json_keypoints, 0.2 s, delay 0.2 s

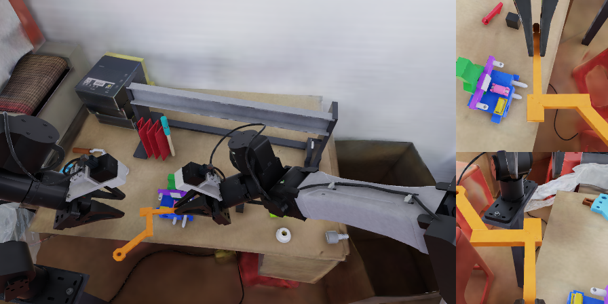R 167 93 151, -32 88 -34, 94 34 -1, 8. L 135 198 199, 23 -64 -73, -94 -33 0, 33. Camera -49 -39 673, 57 10 -81, 17 -99 0
{"right": {"points": [206.0, -12.5, 192.2, 154.1, 88.8, 151.5, 180.2, 98.2, 151.3]}, "left": {"points": [107.2, 275.8, 286.2, 109.6, 189.7, 198.6, 159.4, 207.3, 198.6]}}

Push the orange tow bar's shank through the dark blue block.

{"right": {"points": [207.1, -13.0, 192.8, 159.3, 89.7, 152.1, 178.1, 96.4, 151.8]}, "left": {"points": [113.2, 260.3, 272.1, 118.1, 171.5, 187.3, 167.9, 189.6, 187.8]}}
